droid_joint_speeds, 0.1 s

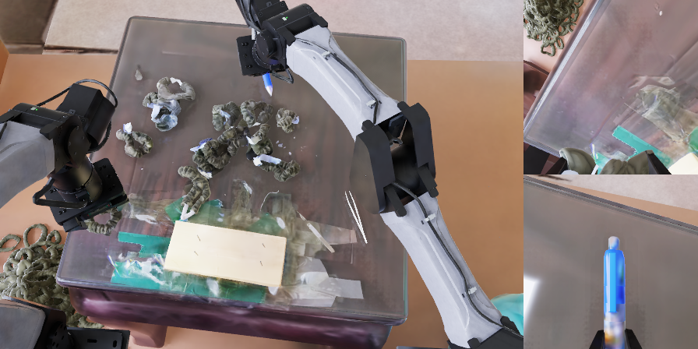R joints 34 158 153 -54 9 16, 541 27 42, 49 15 -86, 26 -97 -2, 15. L joints -13 80 49 -59 1 -45, 209 267 62, -2 0 -100, 54 -84 -1, 54. Camera -88 -7 843, 44 3 -90, 5 -100 0

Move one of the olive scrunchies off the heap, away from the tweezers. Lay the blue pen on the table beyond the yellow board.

[-0.01, 0.17, 0.19, -0.04, -0.01, -0.01, 0.88, -0.01, 0.08, -0.22, 0.32, -0.02, -0.01, 0.47]
